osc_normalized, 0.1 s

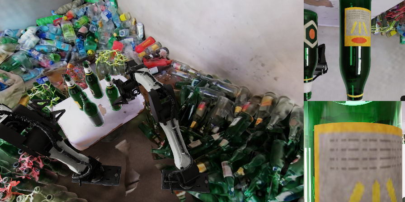R 363 188 106, -40 81 -43, -90 -44 0, 93. L 248 413 170, 79 -43 -43, 47 88 -1, 94. Camera -116 -38 853, 53 2 -85, 7 -100 2

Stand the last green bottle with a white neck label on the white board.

[0.029, -0.067, 0.030, 0.005, 0.004, -0.015, -1.00, 0.000, 0.000, 0.000, 0.000, 0.000, 0.000, -0.99]
